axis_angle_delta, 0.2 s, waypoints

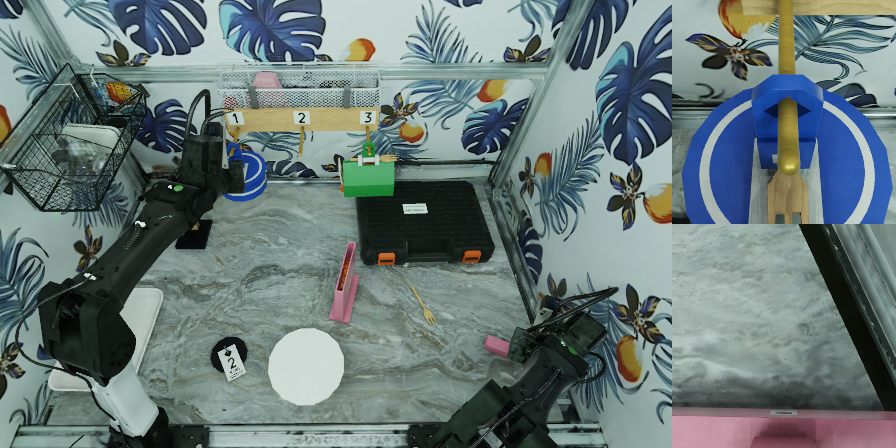R 182 -479 75, 48 -21 -85, -40 -92 0, 47. L 519 188 294, 87 0 -50, 0 -100 0, 48. Camera -127 -58 898, 63 0 -78, -1 -100 0

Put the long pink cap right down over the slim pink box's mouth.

right position: 0.0 -0.5 -0.9; rotation: -0.28 0.71 -0.64 0.9; gripper: 4.8
left position: 0.0 0.0 0.0; rotation: -0.23 -0.97 0.07 0.1; gripper: 4.8
